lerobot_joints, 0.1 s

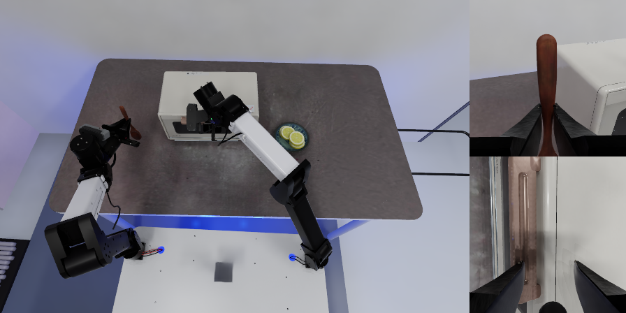R joints 46 131 141 -62 13 -56, 435 74 212, 55 27 -79, 81 3 58, 45. L joints 22 72 34 27 37 6, 383 348 222, 96 -25 -15, -26 -97 0, 11. Camera -104 -24 945, 46 0 -89, 4 -100 2
{"right_j1.pos": 45.7, "right_j2.pos": 130.9, "right_j3.pos": 141.2, "right_j4.pos": -61.7, "right_j5.pos": 13.0, "right_j6.pos": -56.2, "right_grip.pos": 51, "left_j1.pos": 22.0, "left_j2.pos": 72.1, "left_j3.pos": 34.5, "left_j4.pos": 27.4, "left_j5.pos": 36.6, "left_j6.pos": 5.5, "left_grip.pos": 12}

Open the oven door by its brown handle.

{"right_j1.pos": 47.1, "right_j2.pos": 126.6, "right_j3.pos": 131.1, "right_j4.pos": -57.8, "right_j5.pos": 12.8, "right_j6.pos": -54.8, "right_grip.pos": 51, "left_j1.pos": 22.0, "left_j2.pos": 72.1, "left_j3.pos": 34.5, "left_j4.pos": 27.4, "left_j5.pos": 36.6, "left_j6.pos": 5.5, "left_grip.pos": 0}
